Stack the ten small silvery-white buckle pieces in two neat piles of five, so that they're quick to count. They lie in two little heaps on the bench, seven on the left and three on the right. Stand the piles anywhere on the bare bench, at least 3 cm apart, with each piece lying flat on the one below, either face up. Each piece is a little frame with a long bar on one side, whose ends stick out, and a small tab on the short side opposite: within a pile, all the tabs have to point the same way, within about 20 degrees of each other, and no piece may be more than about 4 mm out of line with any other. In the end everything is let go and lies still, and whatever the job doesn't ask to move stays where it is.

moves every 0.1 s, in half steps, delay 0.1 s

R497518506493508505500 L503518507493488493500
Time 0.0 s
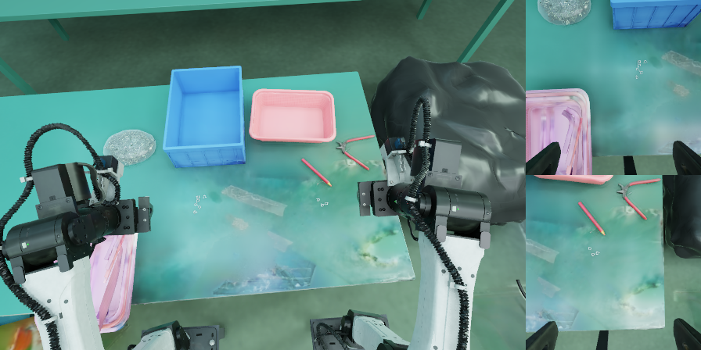C564 R556651313498589546600499507094 L419648304496588548600502504094

R494536509486518508500 L506538511488478488500
R489562518484522509460 L511564520485470483460
R486580524482524511460 L515580527484470485460
R487584528486526510474 L512582535488468488475
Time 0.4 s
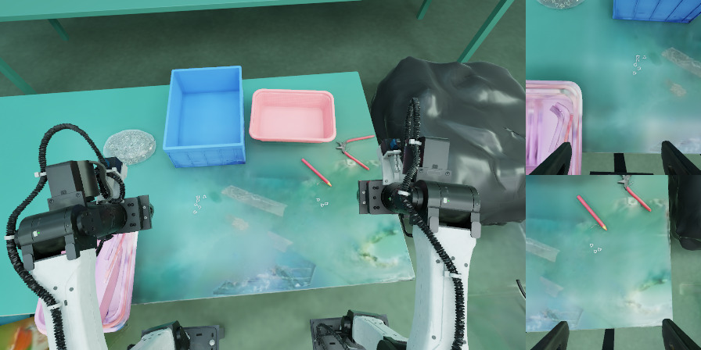C564 R555657313497592540600502502065 L421655305498591541599496512065

R493554527495520505495 L504552531497476493500
R493552529497520506500 L504550535499474494500
R492554533497522506500 L505554538499472494500
R488574534491524504500 L511572541493472493500
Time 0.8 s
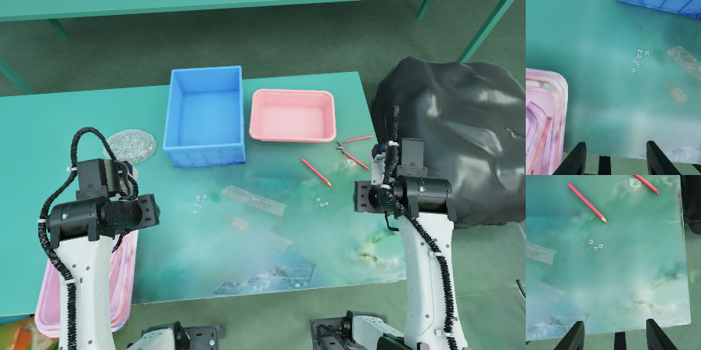C564 R553668316497594534600506493050 L423666308499594535597492524051

R491558529493520503500 L506556534495476495500
R491558529493520503500 L506554536495476495500
R490558531495522503500 L508556536497474495500
R486574532491524504500 L513574539493472495500
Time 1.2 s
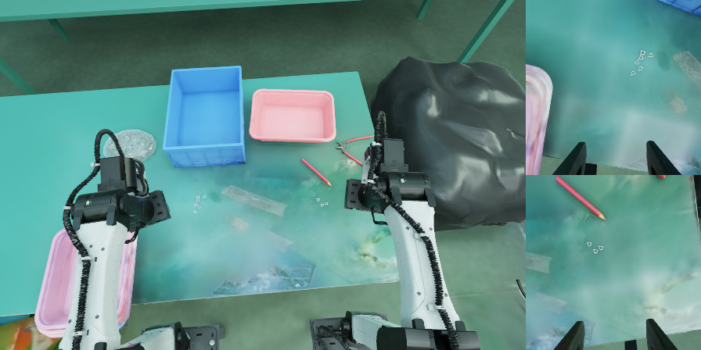C564 R550679320497596529598507484050 L425678313500596529593489536051

R489562525491520503500 L509560530494476497500
R491562525491520503500 L506558532494476497500
R491562527493522503500 L508560534494472497500
R486576530489524502500 L512576537491470496500
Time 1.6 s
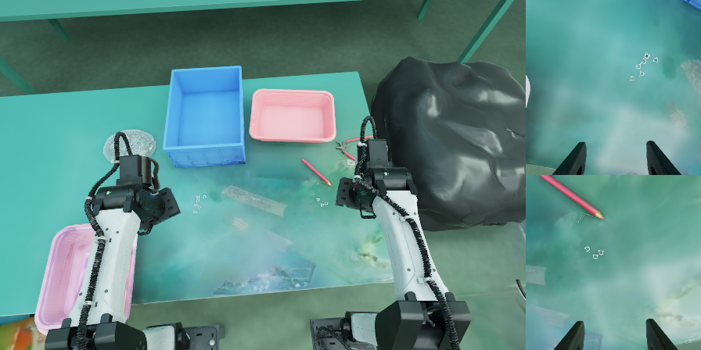C564 R548688323498597524597508476050 L427687316500597525589488545051

R490562521491520503500 L509564526492476497500
R490562523491520503500 L509562528492476499500
R489564525492522501500 L508562532494472499500
R485576528487524502500 L514574535490472498500
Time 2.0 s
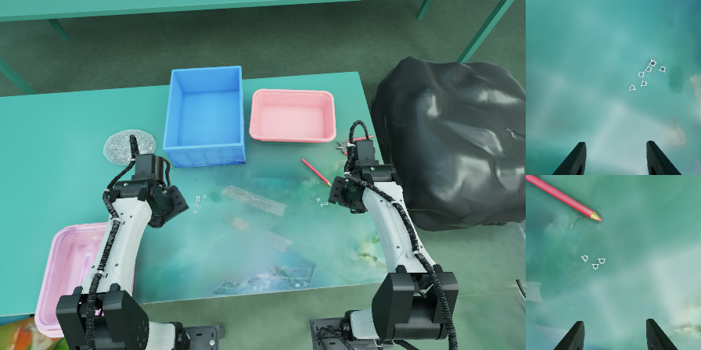C564 R547697327498598519594509468050 L429698320501598519583489555051

R489560516490520500500 L510556524492478499500
R491550515490520500500 L508546522492476499500
R491540515492522501500 L508538522492476501500
R491542517490520500500 L510542524490476500500
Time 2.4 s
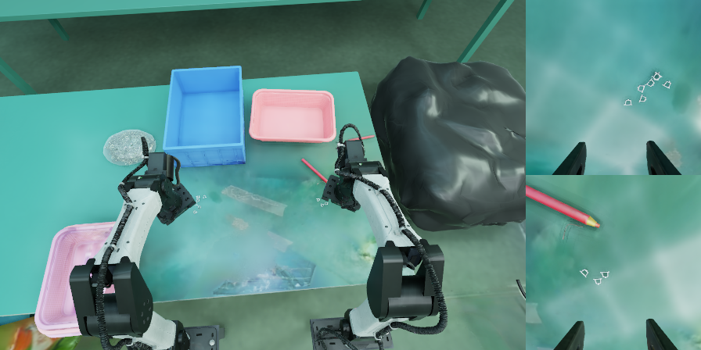C564 R544707330498599514591508460050 L430707324501599514576490564051

R491538519490518498500 L509534526492478501500
R492524521492520499500 L505518529494476501500
R494514521494520499500 L503508527496476501500
R495510515492518499500 L504506521494478501500
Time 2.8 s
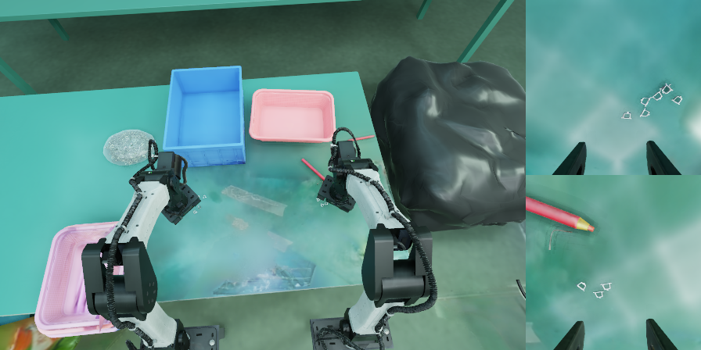C564 R543713332498600508588506452050 L432714326502600508569493572051

R496512509490518498500 L506510513492480501500
R495512505490516498500 L506508513491482503500
R496514499484522497500 L505510505486474501500
R499514494478528496500 L504510499480466500500
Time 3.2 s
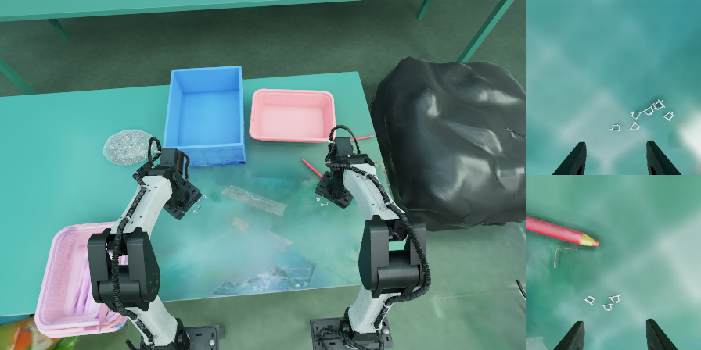C564 R542716335498600507583506445050 L432716330502600507560493580051

R500510490480522496500 L502506490480472500500
R502506480482516497500 L501502482482482501500
R503502474484508497500 L502498476486490501500
R502500476487506496500 L502496478487494502500
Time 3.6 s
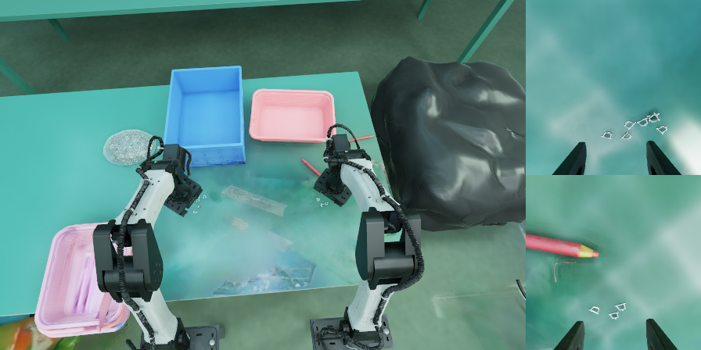C564 R542717337498600504579504439050 L432718332502600504552495585051

R502500478489504496500 L501496482487496502500
R502500480489504496500 L501496482487498502500
R503500484491502496500 L501498484489498502500
R502502488492502499500 L501502484491500503500
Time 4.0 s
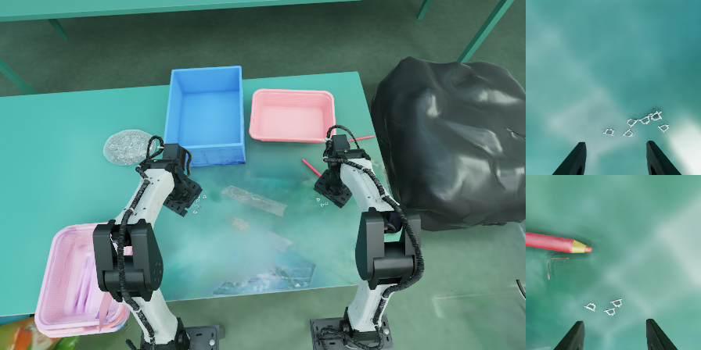C564 R542717335499600501578502437050 L432717331502600502550497587051

R502502490 L501502486493500503500
R501502494 L497502493
hold
hold
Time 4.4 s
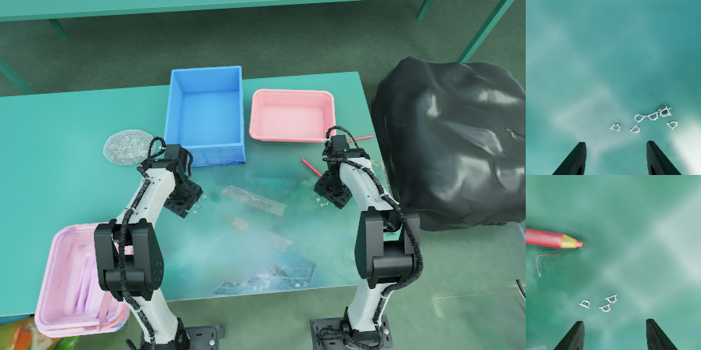C564 R542717334500600498577499437050 L433717329501600499550501587051

hold
L499498504
L499498504
hold
R506508503 L502498502
R510514502 L504498501
R508522503502500500468 L507500497502500498468
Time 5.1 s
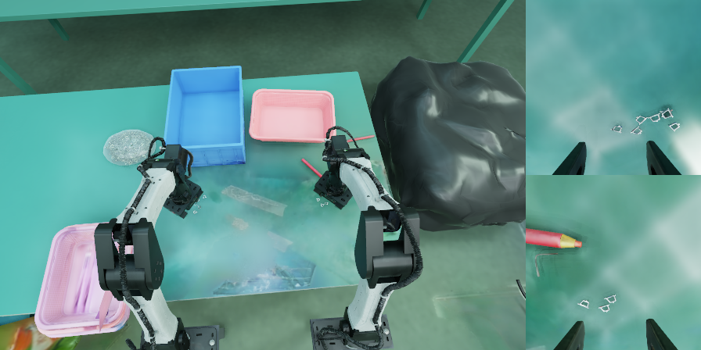C564 R542717334500600498577499437050 L433717329501600498550501587051

R504528503502498500468 L509500494502500498468
R504526503502498500482 L509500494502500498483
R500522500 L509508494
R496516499 L507512493
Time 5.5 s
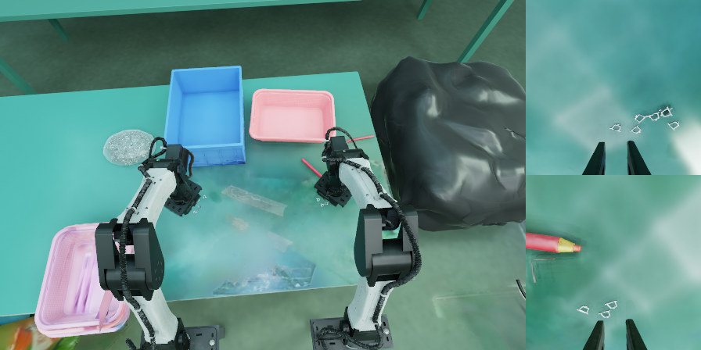C564 R542719334500600498577499437018 L433717329501600498550501587019

R494514501 L508518491
R494514499 L507520495
R496518499 L507520497
R496520499 L506520501
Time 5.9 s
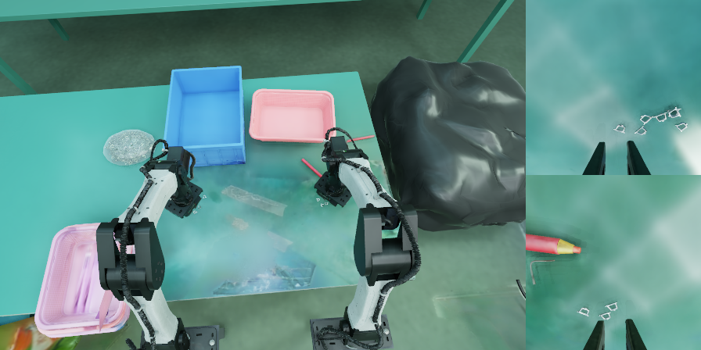C564 R542719334500600498577499437018 L434719327501600497550502587019

R496520499 L506516501
R496520497 L506512503
R496518497 L506510503
R496516497 L504512501
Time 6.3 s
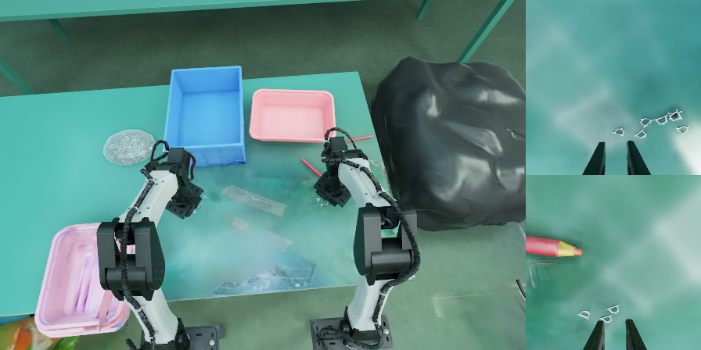C564 R542720335500600498577499437018 L434720328501600498550502587019

R496514497 L504510501
R497514495 L504510501
R498512498 L504508499
R498506500 L504504501
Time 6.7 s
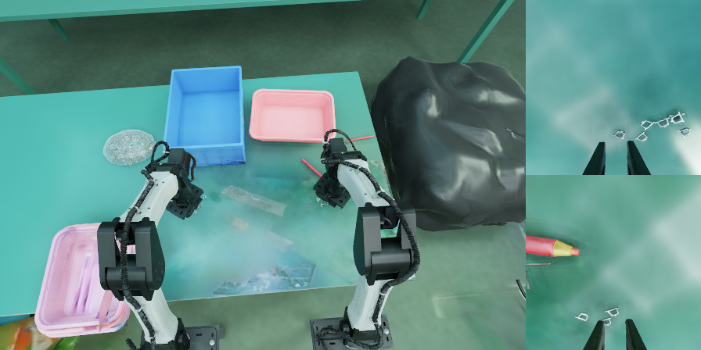C564 R541721334500600498577499437018 L434721327501600498550501587019

hold
L504496503
L502496500
L502496498
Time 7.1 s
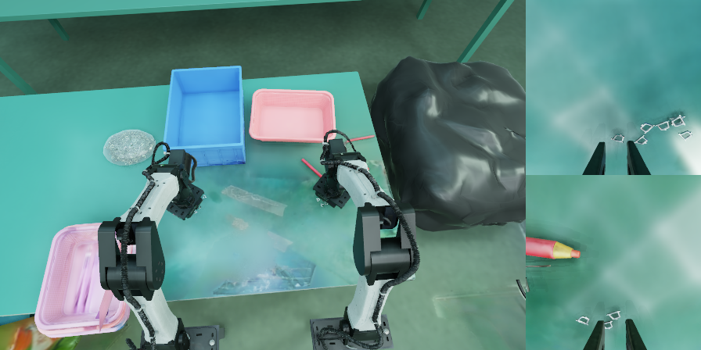C564 R541722334500600499577499437018 L434722328501600499550501587019

L502496498
L502494500
L502494500
L502494500
L502494500
L500496500
L500496500
L500496500
L500496500
L500496500
L500496500
L500496500
hold
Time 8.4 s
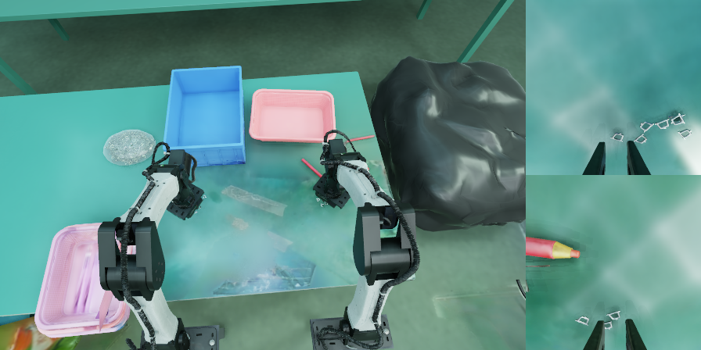C564 R541722334500600499577499437018 L434721328501600499550500587019

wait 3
R500504500 L500504498498506502500
R498508500 L500508498498510502500
R498510500 L502512498498514502500
R498512502 L500516500498518502500
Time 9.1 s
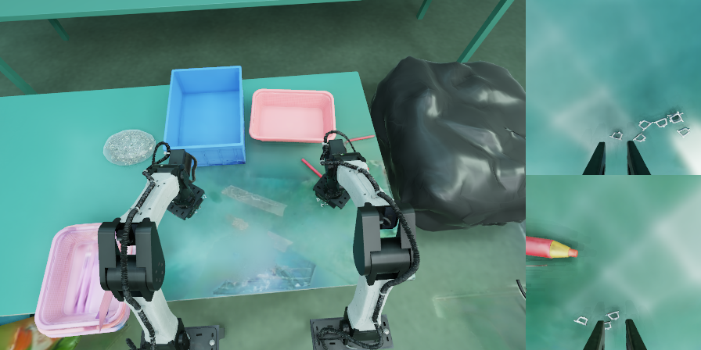C564 R541722334500600498577499437018 L435721328501600499551500586019

R497514506 L500518500498516502500
R499514508 L498522500498514502500
R499514508 L498522500498510502500
R499514508 L498524500498508502500
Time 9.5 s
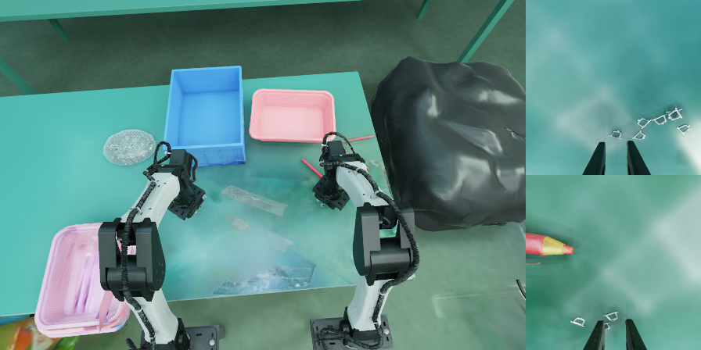C564 R541723333500600498578499437018 L435721328501600499554500584019

R499514508 L498524500498508502500
R498512510 L498524500498508502500
R499510508 L498522502500508502500
R499510508 L498522502500506502500
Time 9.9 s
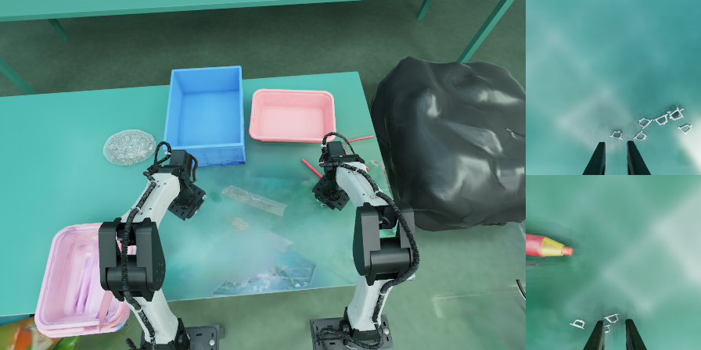C564 R541723333500600498578499437018 L435722328501600499555500583019

R499510508 L498520500
R499510506 L498516502
R499506504 L498514500
R499502504 L496512497
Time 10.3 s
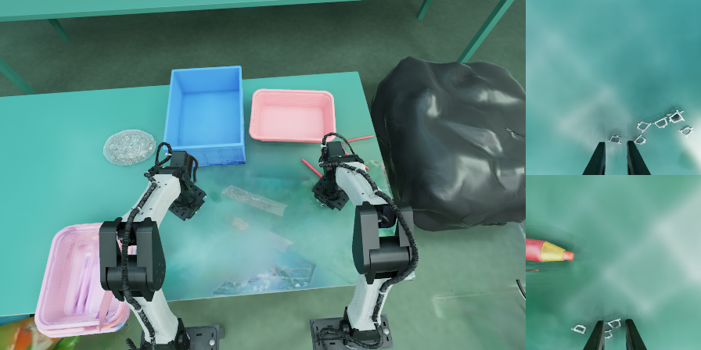C564 R541724334500600498577499437018 L435723328501600500557499582019

R499502504 L496510497
R499502504 L496506497
R499502504 L496502497
R499502504
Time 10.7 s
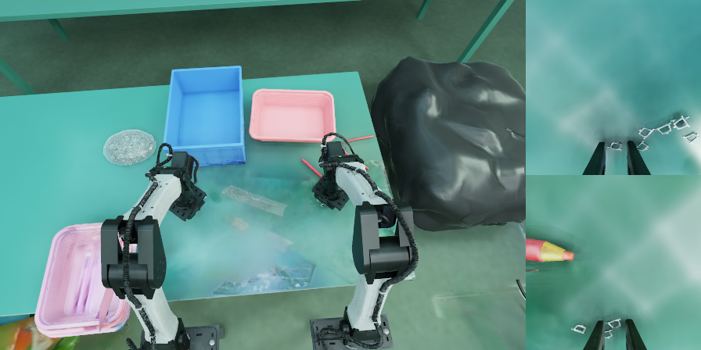C564 R541724334500600498577499437018 L435724328501600499557500582019

R499502504
R499502504502500500491 L498500500498500500491
R499502504500500500491 L498500500498500500491
R502502502500500500495 L498500498498500500495
hold
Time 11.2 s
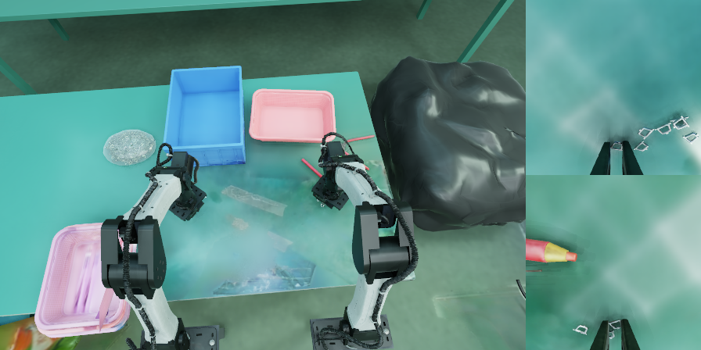C564 R541724334500600499577499437011 L435724328501600499558500582011

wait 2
R502466511512500500500 L498456510513498498500
R502428523524500500500 L500410520527498497500
R502414525529500499500 L500392522531498497500
R502402525531500499500 L502378523535500496500
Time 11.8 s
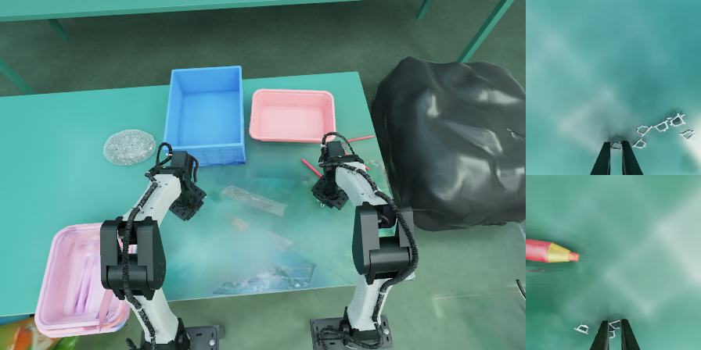C564 R541723335500600500577501437010 L435722329501600502558497582010

R490416512523486498500 L501406514526544501500
R476438498511472496500 L501440506517588509500
R451456481503462494500 L502462502509618516500
R435460468499456494500 L502466502509628518500
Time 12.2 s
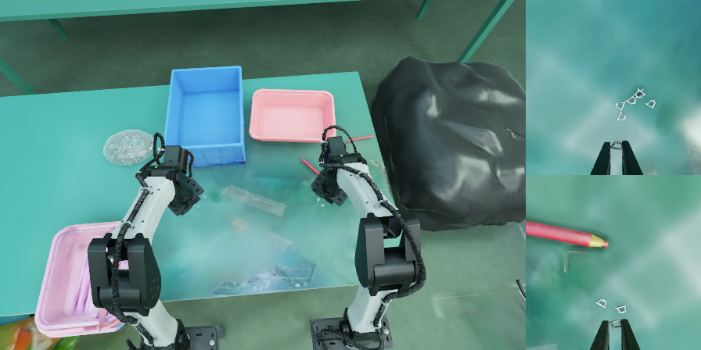C564 R538716336499600508581505441010 L435712331501599513574491566010

R443458469499462494500 L502466502510610514500
R444458463499464496500 L500466502510610514500
R444458461499464496500 L502466502510612514500
R446458462501466496500 L502466502510604514500
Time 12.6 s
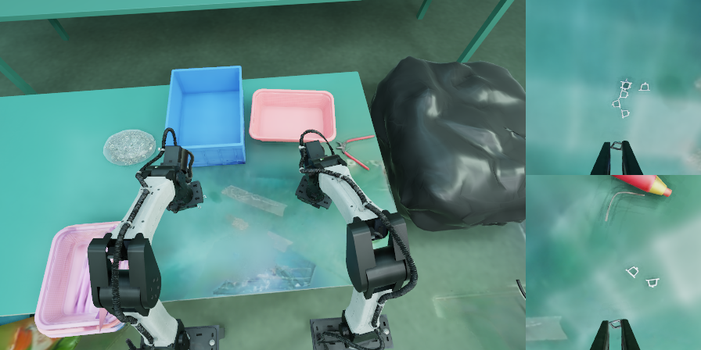C564 R526716332500600504591502458010 L435712331501599512599497516010

R440464459501464496500 L499470504506582509500
R438472458498464498500 L495476505501562506500
R446478460498468498500 L493480505499546504500
R447492458496466497500 L488488510497540504500
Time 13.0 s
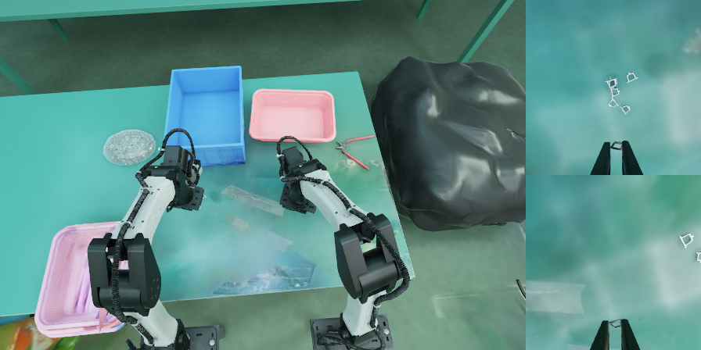C564 R515716327500600503597501474010 L435712331501599512597502476010

R447506456494466497500 L479502513495536503500
R453514459494468497500 L477508512493532503500
R456522464494462499500 L471512515491536503500
R461526471494458499500 L468512519491540503500
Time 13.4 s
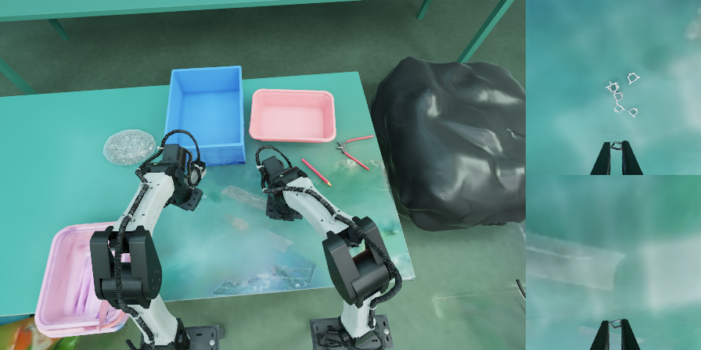C564 R505717320501600501599500490010 L433715332501600508591503459010

R475518483496466499500 L475502516494530501500
R485510493498464502500 L474498511492532501500
R494506499500458502500 L474492509490536500500
R498506502501466504500 L474496511492540501500
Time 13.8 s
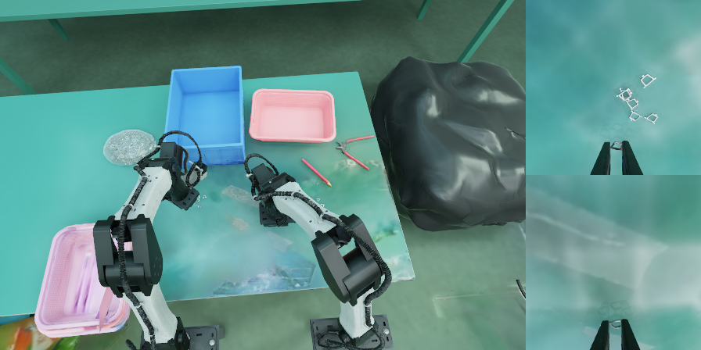C564 R501721317502600498600498506010 L429719335500600503583502444010

R498506500502476502500 L477504504490540500500
R500506498500486502500 L484504497490534498500
R498504500500490502500 L492500499494536499500
R498504500500492502500 L494496499498540498500
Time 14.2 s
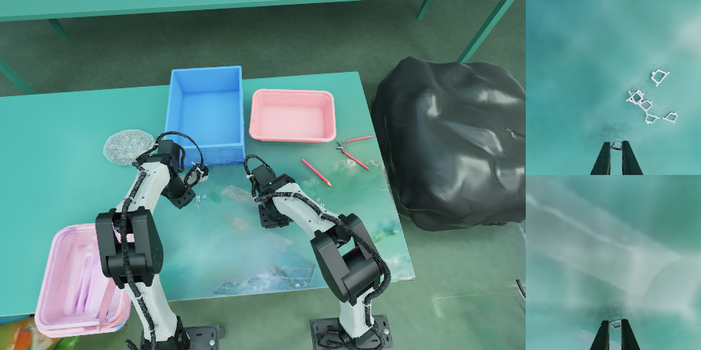C564 R501723318502600499599498516010 L427722336499600499570499428010

R500504500500494502500 L496494499500530498500
R500504498500494502500 L496498499500518498500
R500502498500494502500 L496500499500508498500
R500502498500494502500 L496504499
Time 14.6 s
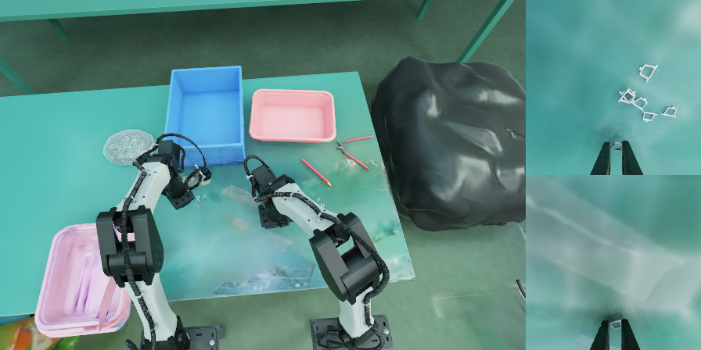C564 R501724318502600499599498517010 L426722336499600498560499420010

L496506499
L496508499
L496508499
L496506501
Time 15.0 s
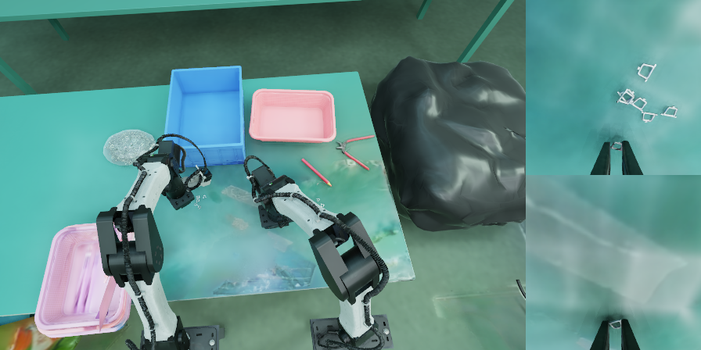C564 R501724318502600499599498517010 L426723335499600498559499419010

L496504501
L498502502
hold
hold
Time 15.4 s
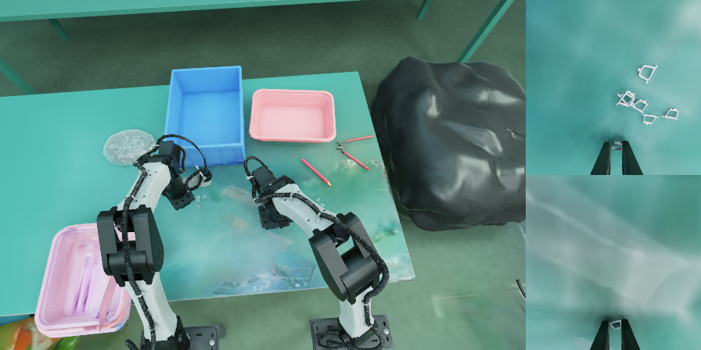C564 R501724317502600499598498519010 L426723336499600498559499419010

hold
hold
hold
hold
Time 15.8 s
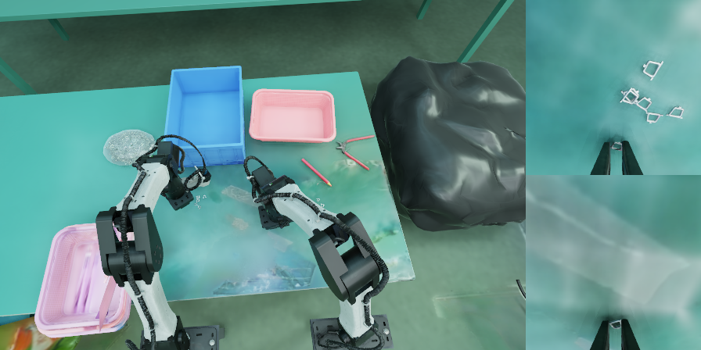C564 R501724317502600499598498520010 L426724336499600498559499420010

hold
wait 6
R500498500500500500514 L502498500500500498516
R500498500500500500514 L502498500500500498516
R498498500500500502509 L502498500500500498509
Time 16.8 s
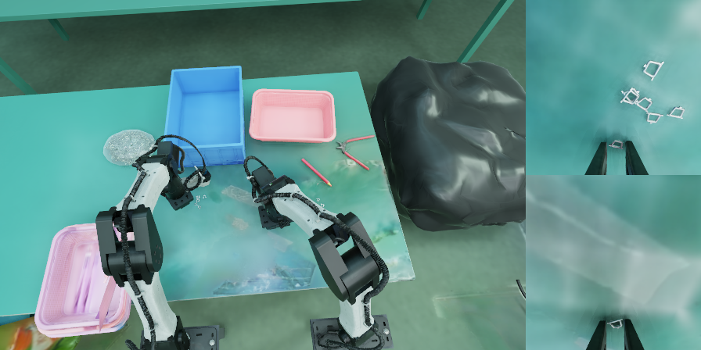C564 R501724317502600499598498520019 L426724336499600498559499420021

hold
hold
hold
R495476507508500503500 L499478506506500499500
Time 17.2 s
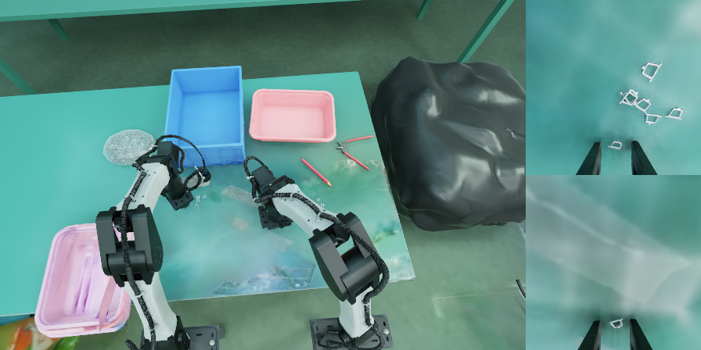C564 R501724317501600499598499520024 L426724336500600498559499420026

R494454513515500507500 L498456510512500500500
R493440517519500509500 L498442514516500501500
R492436521521502510500 L499428516520500502500
R511444520513504504500 L499434514518454499500
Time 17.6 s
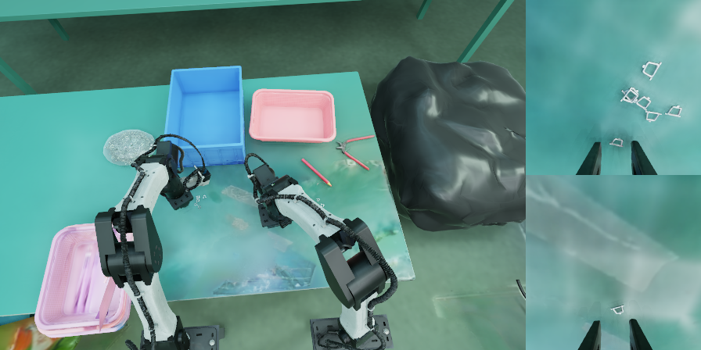C564 R500717319497600505598502520024 L426721336500600501560501420026

R531454522504506501500 L500448512513408494500
R558468527498506498494 L503464505507404493500
R579472533497506495494 L508470501505418495500
R581476533497504495500 L510468500503438496500
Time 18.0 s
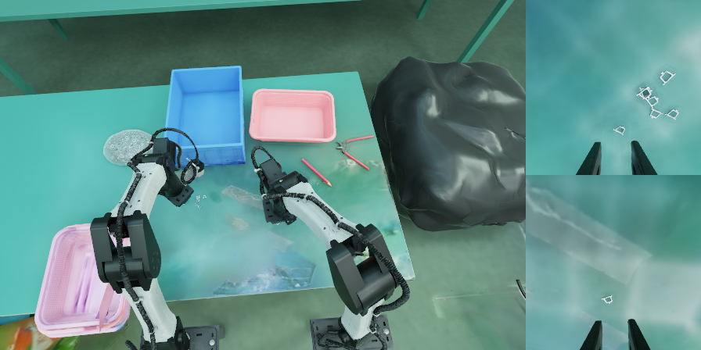C564 R505715321497600506599502516020 L426718337500600504581502442026

R579482533496500497500 L517468495502450498491
R579488533496498497500 L524468492500454498491
R581494533496498497500 L530468489500458498495
R581508533496498497500 L537468484498460498500
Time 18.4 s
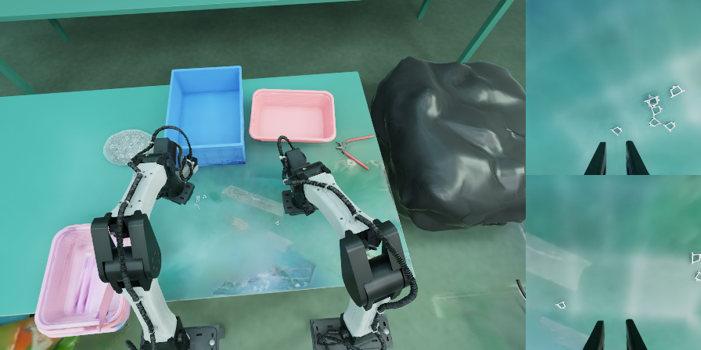C564 R521714326498600503599501512018 L427718337500600504594501466017

R577522532495498495500 L538468482498460500500
R576534532493498495500 L536468480498460500500
R550532525492496497500 L528468483500468500500
R544532526494498497500 L528468479498464500500
